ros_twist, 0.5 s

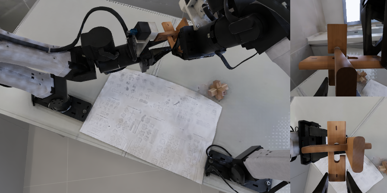R 175 -23 279, 15 51 -85, 65 -70 -30, 27. L 214 19 233, 63 -78 2, -77 -63 -12, 27. Camera -136 -52 715, 35 14 -93, 37 -93 0

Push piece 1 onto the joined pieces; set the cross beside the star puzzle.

right_twist: {linear: {x: -0.002, y: 0.000, z: 0.000}, angular: {x: 0.00, y: 0.01, z: 0.01}}
right_gripper: {position: 0.000}
left_twist: {linear: {x: 0.006, y: 0.004, z: 0.000}, angular: {x: 0.01, y: -0.01, z: -0.02}}
left_gripper: {position: 0.000}
